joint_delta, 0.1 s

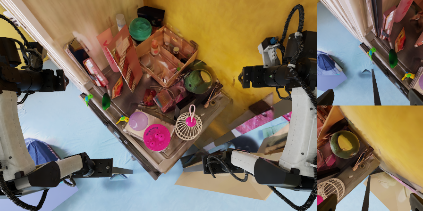R joints -12 76 98 -84 -7 -12, 272 -346 314, 49 3 -87, 4 -100 -1, 94. L joints 14 77 99 -84 6 11, 277 357 310, 47 0 -88, 1 -100 1, 94. Camera -35 -1 849, 36 -1 -93, -3 -100 0

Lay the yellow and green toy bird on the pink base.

L493482462520515527500
